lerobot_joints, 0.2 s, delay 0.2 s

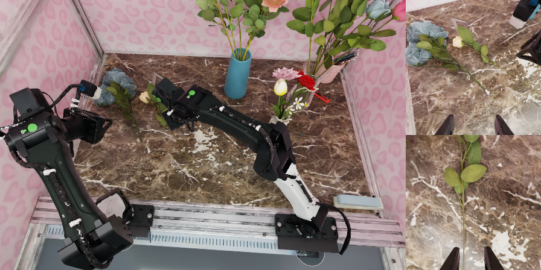R joints 58 135 131 -62 11 20, 312 147 136, 35 25 -90, 58 -81 1, 27. L joints 37 55 71 -78 36 47, 210 333 280, 65 -25 -71, -34 -94 1, 42. Camera -122 28 871, 46 3 -89, 6 -100 0
{"right_j1.pos": 58.2, "right_j2.pos": 135.0, "right_j3.pos": 130.9, "right_j4.pos": -62.4, "right_j5.pos": 10.9, "right_j6.pos": 20.0, "right_grip.pos": 29, "left_j1.pos": 36.7, "left_j2.pos": 55.5, "left_j3.pos": 71.2, "left_j4.pos": -77.9, "left_j5.pos": 36.3, "left_j6.pos": 47.0, "left_grip.pos": 46}

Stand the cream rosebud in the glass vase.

{"right_j1.pos": 58.7, "right_j2.pos": 143.9, "right_j3.pos": 137.1, "right_j4.pos": -62.6, "right_j5.pos": 10.0, "right_j6.pos": 20.5, "right_grip.pos": 27, "left_j1.pos": 36.7, "left_j2.pos": 55.5, "left_j3.pos": 71.2, "left_j4.pos": -77.9, "left_j5.pos": 36.3, "left_j6.pos": 46.9, "left_grip.pos": 45}
